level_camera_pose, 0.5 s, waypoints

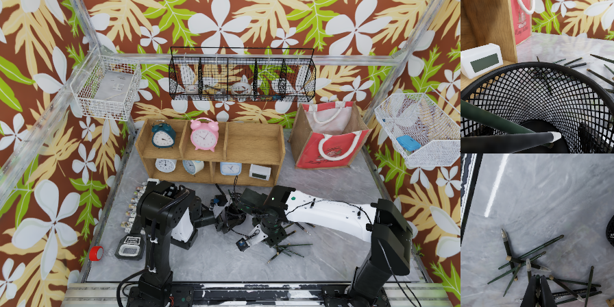R 128 786 289, 1 100 0, -50 0 86, 5. L 30 826 406, 92 19 34, 35 -1 -94, 83. Camera 872, 1 77 64, 100 -1 0
R532697322501600500450500586005 L507706352592519534535499406083

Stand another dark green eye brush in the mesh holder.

R533692321502600500450501586000 L507706352592519534535499406078
